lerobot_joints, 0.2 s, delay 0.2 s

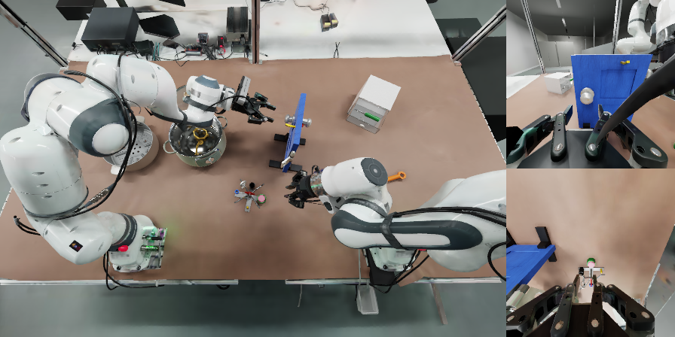R joints 60 -18 19 -166 38 174 144, 130 -106 185, 9 41 -91, -98 18 -2, 28. L joints -37 34 0 -104 -97 119 136, 463 -57 205, -20 -94 -28, -98 21 0, 56. Camera -51 22 935, 35 1 -94, 0 -100 -1
{"right_j1.pos": 60.1, "right_j2.pos": -17.9, "right_j3.pos": 19.1, "right_j4.pos": -166.1, "right_j5.pos": 38.0, "right_j6.pos": 174.1, "right_j7.pos": 144.3, "right_grip.pos": 32, "left_j1.pos": -36.7, "left_j2.pos": 33.9, "left_j3.pos": -0.2, "left_j4.pos": -103.9, "left_j5.pos": -97.3, "left_j6.pos": 118.9, "left_j7.pos": 136.3, "left_grip.pos": 65}

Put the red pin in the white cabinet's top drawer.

{"right_j1.pos": 61.7, "right_j2.pos": -21.1, "right_j3.pos": 17.6, "right_j4.pos": -167.8, "right_j5.pos": 39.6, "right_j6.pos": 172.2, "right_j7.pos": 143.7, "right_grip.pos": 32, "left_j1.pos": -36.7, "left_j2.pos": 33.9, "left_j3.pos": -0.2, "left_j4.pos": -103.9, "left_j5.pos": -97.3, "left_j6.pos": 118.9, "left_j7.pos": 136.3, "left_grip.pos": 65}
